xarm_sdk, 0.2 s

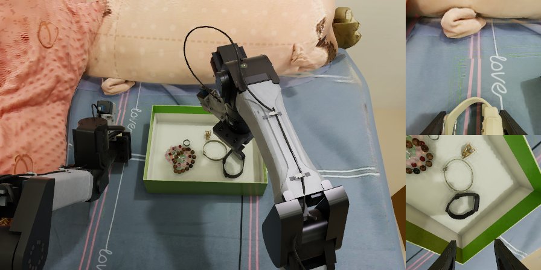R 457 -81 120, 12 -8 -99, 75 -64 15, 47. L 506 231 20, 80 6 -59, 5 -100 -3, 61. Camera 55 -28 794, 52 4 -86, 7 -100 0
right.set_servo_cartesian([457.0, -81.5, 120.3, 171.5, -1.0, 49.7])
right.set_gripper_position(431)
left.set_servo_cartesian([505.7, 231.2, 20.1, -177.0, -53.5, 0.3])
left.set_gripper_position(565)

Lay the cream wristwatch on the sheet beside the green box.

right.set_gripper_position(428)
left.set_servo_cartesian([505.9, 231.2, 20.1, -176.9, -53.5, 0.3])
left.set_gripper_position(564)
